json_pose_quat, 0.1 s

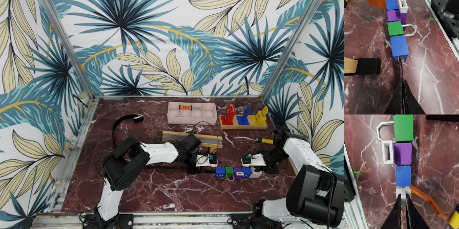R 204 -347 77, 0 21 -98, 100 -2 -1, 8. L 215 -108 39, -13 -66 -74, -98 18 1, 4. Camera -116 55 865, 63 -1 -77, -1 -100 1
{"right": {"position": [0.204, -0.347, 0.077], "rotation": [0.077, -0.711, -0.695, -0.072], "gripper": 0.008}, "left": {"position": [0.215, -0.108, 0.039], "rotation": [0.279, 0.599, -0.716, 0.226], "gripper": 0.004}}

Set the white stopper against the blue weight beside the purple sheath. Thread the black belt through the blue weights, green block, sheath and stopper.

{"right": {"gripper": 0.000}, "left": {"position": [0.214, -0.118, 0.039], "rotation": [0.279, 0.601, -0.715, 0.224], "gripper": 0.000}}
